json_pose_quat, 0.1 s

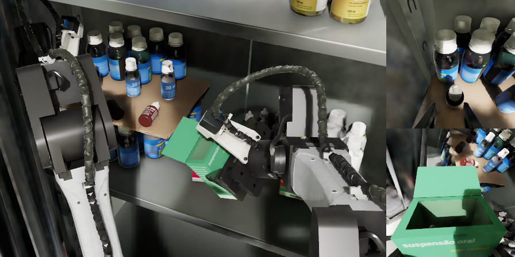R 299 101 175, 34 77 -54, 91 -14 38, 78. L 446 480 170, 89 17 -43, 18 -98 0, 35. Camera -271 -94 709, 72 32 -62, 40 -92 0
{"right": {"position": [0.299, 0.101, 0.175], "rotation": [0.160, -0.603, -0.637, -0.454], "gripper": 0.078}, "left": {"position": [0.446, 0.480, 0.170], "rotation": [0.048, -0.840, -0.079, -0.534], "gripper": 0.035}}

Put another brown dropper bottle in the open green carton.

{"right": {"gripper": 0.071}, "left": {"position": [0.456, 0.476, 0.166], "rotation": [0.046, -0.841, -0.079, -0.534], "gripper": 0.038}}
